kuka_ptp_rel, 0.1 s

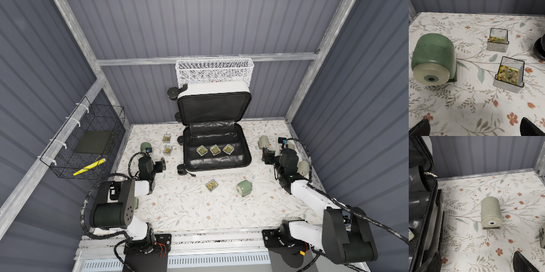R joints 2 69 28 18 3 6, 373 -301 157, 93 -2 -37, -6 -99 -10, 69. L joints 1 90 26 36 -3 -1, 394 323 70, 87 8 -48, 8 -100 -1, 87. Camera -124 49 873, 65 -1 -76, -4 -100 -2

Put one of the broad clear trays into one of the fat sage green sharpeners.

R: PTP_REL {A1 2.37, A2 0.59, A3 2.51, A4 -3.40, A5 0.75, A6 0.25}
R: GRIP(68.2)
L: PTP_REL {A1 0.92, A2 -0.59, A3 1.41, A4 -2.14, A5 0.22, A6 -0.06}
L: GRIP(86.3)
